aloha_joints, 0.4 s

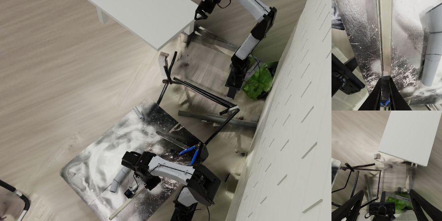R joints -13 76 98 -85 -5 -10, 268 -445 305, 47 -1 -88, -2 -100 0, 95. L joints -5 71 47 -65 0 -71, 186 382 78, 1 -1 -100, 91 -40 1, 17. Camera -65 780 1506, 19 -46 -87, -92 -39 0
[-0.088, 1.244, 0.824, -1.141, 0.009, -1.245, 0.18, -0.223, 1.322, 1.712, -1.480, -0.092, -0.182, 1.00]

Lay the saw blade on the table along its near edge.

[-0.031, 1.302, 0.643, -0.914, 0.008, -1.251, 0.00, -0.169, 1.318, 1.689, -1.464, -0.072, -0.116, 1.00]
